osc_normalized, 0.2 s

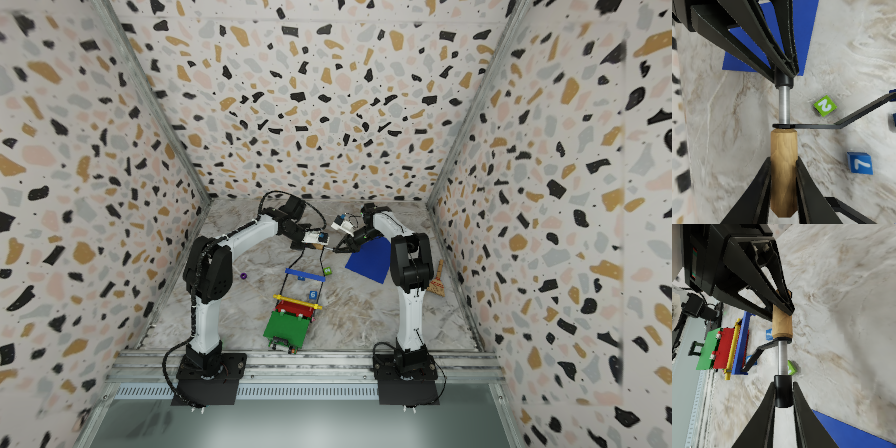R 379 -87 109, -16 80 -58, 85 -19 -50, 17. L 397 6 113, 14 -54 -83, -93 22 -30, 24. Camera -133 -52 872, 64 -3 -76, 0 -100 4

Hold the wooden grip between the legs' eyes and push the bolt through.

[0.000, 0.000, 0.000, 0.000, 0.000, 0.000, 1.00, -0.003, 0.001, 0.000, 0.000, 0.000, 0.000, 1.00]
